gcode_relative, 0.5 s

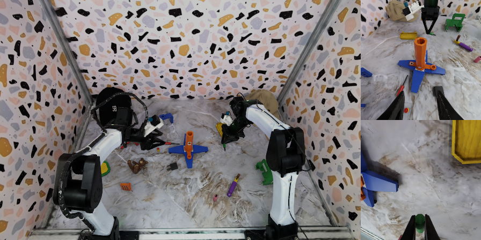R 403 -172 78, -5 32 -95, 15 -93 -32, 11. L 359 129 165, 22 -85 -48, -96 -27 3, 44. Camera -139 70 867, 65 -3 -76, -2 -100 3

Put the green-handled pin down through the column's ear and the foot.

T1 G91 G1 X22.1 Y42.2 Z5.8 A10.3 B-12.7 C10.6 S0.0
T2 G91 G1 X0.0 Y0.0 Z0.0 A0.0 B0.0 C0.0 S43.8
